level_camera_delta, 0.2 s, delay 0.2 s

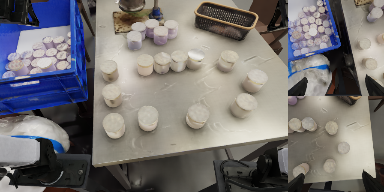R 347 273 379, -2 90 44, 100 0 5, 92. L -316 251 388, 2 86 51, 100 2 -6, 92. Camera 565, -2 83 55, 100 3 0

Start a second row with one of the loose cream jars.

R369534619504475500500
